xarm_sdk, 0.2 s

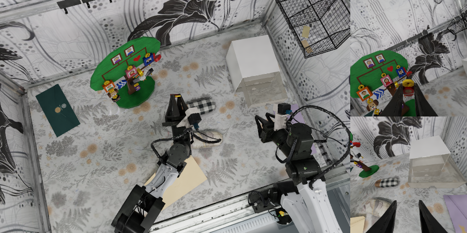R 277 -313 181, 87 8 -49, -4 -97 -23, 44. L 414 -30 261, 94 -17 28, -4 -90 -43, 19. Camera 116 69 1112, 27 -9 -96, -31 -95 0
right.set_servo_cartesian([277.3, -313.1, 180.8, -154.7, -57.2, -24.2])
right.set_gripper_position(407)
left.set_servo_cartesian([414.4, -30.1, 261.1, -57.1, -59.2, -129.5])
left.set_gripper_position(177)

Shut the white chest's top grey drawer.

right.set_servo_cartesian([291.0, -344.7, 166.5, -168.8, -65.9, -17.0])
right.set_gripper_position(404)
left.set_servo_cartesian([438.1, -26.8, 236.8, -61.7, -68.1, -118.2])
left.set_gripper_position(0)
